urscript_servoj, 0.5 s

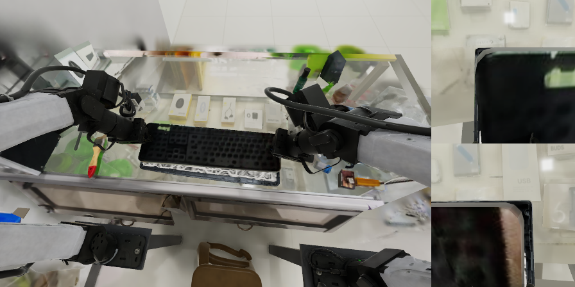R joints 30 89 54 -35 -1 38, 289 -136 73, 30 19 -94, -9 -97 -23, 31. L joints -1 89 53 -41 12 -3, 304 270 66, 23 -21 -95, -2 -98 21, 31. Camera 54 0 550, 45 9 -89, 9 -99 -5
servoj([0.5297, 1.5572, 0.9435, -0.6024, -0.0136, 0.6608]) # right
rq_move(169) # right
servoj([-0.0211, 1.5475, 0.9248, -0.7108, 0.2114, -0.0509]) # left
rq_move(169) # left

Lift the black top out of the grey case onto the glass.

servoj([0.5321, 1.5827, 1.0246, -0.6101, -0.0970, 0.6484]) # right
rq_move(173) # right
servoj([-0.0288, 1.5647, 0.9998, -0.7287, 0.3080, -0.0394]) # left
rq_move(171) # left
